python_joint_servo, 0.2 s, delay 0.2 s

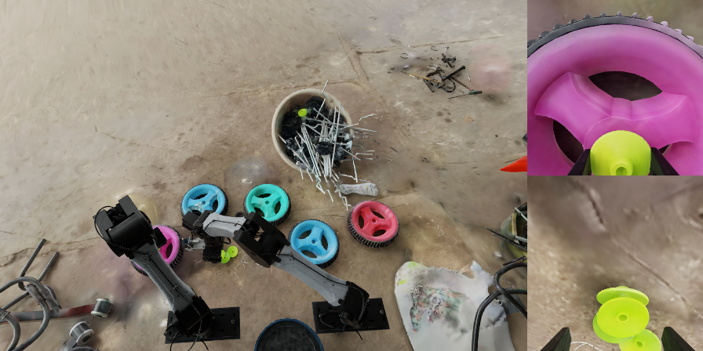R joints 56 166 128 -54 -3 -27, 271 207 51, -7 1 -100, 99 -12 -7, 69. L joints 38 133 58 -2 1 0, 305 442 72, 21 13 -97, 60 -80 2, 44. Camera -130 34 1160, 56 -2 -83, -6 -100 -1
right.servo_j([0.981, 2.898, 2.243, -0.950, -0.051, -0.477])
right.gripper.move(0.069)
left.servo_j([0.655, 2.313, 1.017, -0.033, 0.025, 0.001])
left.gripper.move(0.044)

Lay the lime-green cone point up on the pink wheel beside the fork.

right.servo_j([0.972, 2.966, 2.267, -0.914, -0.061, -0.416])
right.gripper.move(0.070)
left.servo_j([0.659, 2.344, 1.033, -0.028, 0.027, 0.014])
left.gripper.move(0.038)
